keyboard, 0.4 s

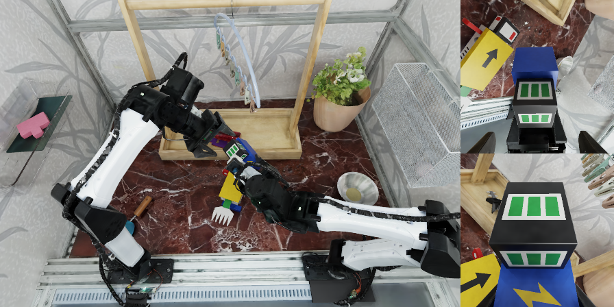R 43 627 385, -26 32 91, 69 -60 40, 54. L -39 550 410, 63 77 9, 68 -61 40, 70. Camera 867, -2 83 56, 100 3 0

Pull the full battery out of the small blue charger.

R> x41 L> x1
